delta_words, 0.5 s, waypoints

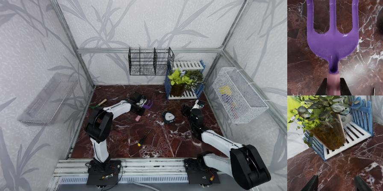R 321 706 494, 10 28 95, 89 41 -21, 57. L -20 798 504, 35 89 29, 84 -15 -53, 18. Camera 874, 0 76 65, 100 1 0

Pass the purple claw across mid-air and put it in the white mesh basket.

R left 48 up 42 near 44 tipaway 6 cw 6 tipleft 23 open 1 L right 64 up 93 away 9 tipnear 1 ccw 21 tipright 19 close 18
